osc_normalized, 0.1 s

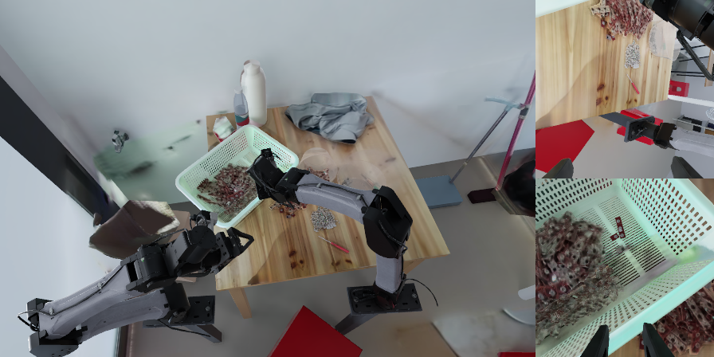R 353 16 136, 63 11 -77, 19 -98 1, 29. L 110 106 216, 39 -67 -62, 15 -62 77, 79. Camera -182 35 976, 55 -1 -84, -5 -100 -2

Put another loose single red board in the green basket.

[-0.048, -0.031, -0.015, 0.007, -0.016, -0.072, 0.35, 0.000, 0.000, 0.000, 0.000, 0.000, 0.000, -0.73]
